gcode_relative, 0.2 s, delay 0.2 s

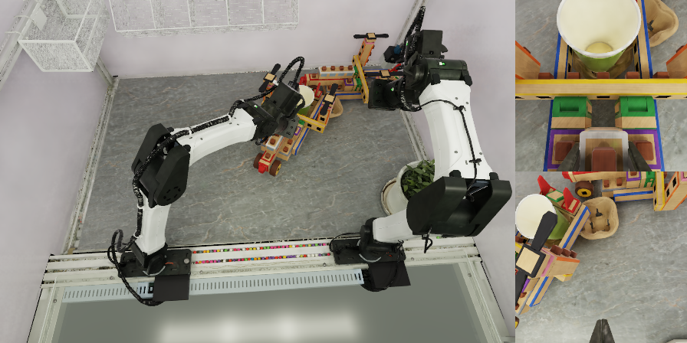R 339 -318 261, 52 14 -84, -2 -99 -17, 0. L 377 -97 146, 58 -34 -74, -51 -86 0, 31. Camera -163 7 844, 47 -1 -88, -6 -100 -2

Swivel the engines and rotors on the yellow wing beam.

T1 G91 G1 X-0.8 Y0.3 Z-0.9
T2 G91 G1 X0.0 Y0.0 Z0.0 A0.0 B0.0 C0.0 S0.0
